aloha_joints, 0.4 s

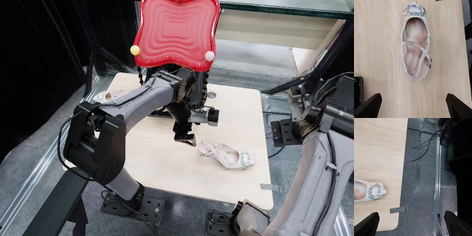R joints -25 58 72 -68 0 -34, 227 -277 252, 52 -22 -83, 9 -95 31, 91. L joints -21 86 69 -62 30 70, 247 1 142, -3 -51 -86, -100 5 0, 91. Camera -121 0 700, 60 11 -79, 18 -98 0
[-0.364, 1.497, 1.203, -1.085, 0.518, 1.214, 0.98, -0.431, 1.017, 1.253, -1.195, -0.002, -0.602, 0.99]

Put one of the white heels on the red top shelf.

[-0.452, 1.527, 1.073, -0.846, 0.500, 1.092, 1.00, -0.429, 1.016, 1.247, -1.188, 0.004, -0.601, 1.00]
